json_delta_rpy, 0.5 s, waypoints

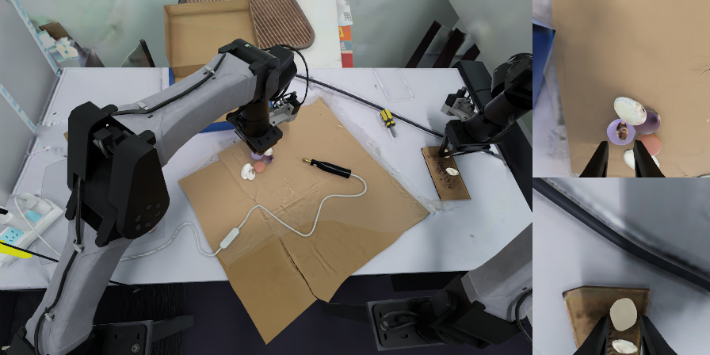R 360 -495 22, 0 0 -100, 0 -100 0, 30. L 388 -14 41, 4 -6 -100, -82 -57 0, 25. Camera 61 7 564, 42 -6 -90, -7 -100 3

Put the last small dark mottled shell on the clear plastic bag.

{"right": {"position": {"x": 0.2, "y": 0.5, "z": 64.6}, "rotation": {"roll": -0.1, "pitch": 0.2, "yaw": -0.1}, "grip": 0.32}, "left": {"position": {"x": -1.3, "y": -0.5, "z": -9.9}, "rotation": {"roll": 0.0, "pitch": 0.0, "yaw": 1.0}, "grip": 0.26}}
